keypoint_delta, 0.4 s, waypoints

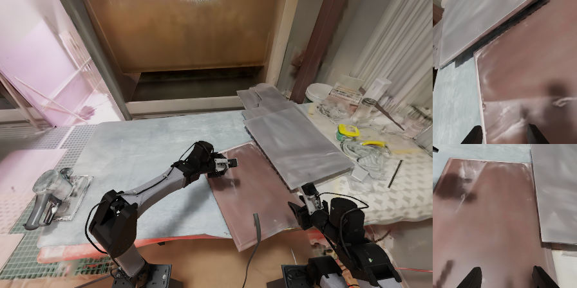R 277 623 261, -29 55 79, 92 -8 39, 48. L 23 650 450, 63 59 50, 12 56 -82, 43. Camera 825, -2 75 66, 100 2 0

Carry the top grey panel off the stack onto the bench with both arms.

R572492538483465514495510495 L534526523522483489542457480
